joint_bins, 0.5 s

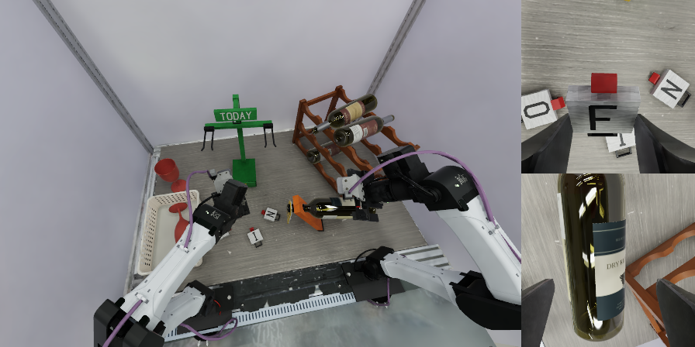R joints 20 61 80 -80 -19 -59, 186 -210 263, 32 47 -82, 95 -18 26, 87. L joints -37 71 57 -39 -20 -36, 268 153 157, 65 -7 -76, 6 -99 14, 49. Camera -27 107 824, 53 -8 -84, -17 -99 -1

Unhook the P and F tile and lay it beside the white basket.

128 128 128 128 128 128 254 128 134 122 96 152 106 123
